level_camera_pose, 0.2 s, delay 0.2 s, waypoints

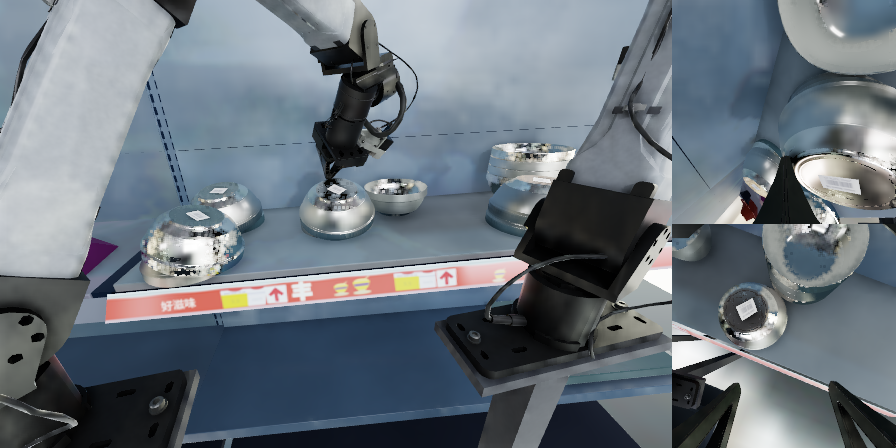R 477 68 431, -20 91 37, 90 1 44, 92. L -19 137 552, -29 83 48, 40 56 -73, 0. Camera 244, -2 41 91, 100 5 0
R619517358480591537590501544092 L495534388471583548540556427000

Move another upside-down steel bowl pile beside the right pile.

R619517358481591537590501544092 L503535375473585545541553426000
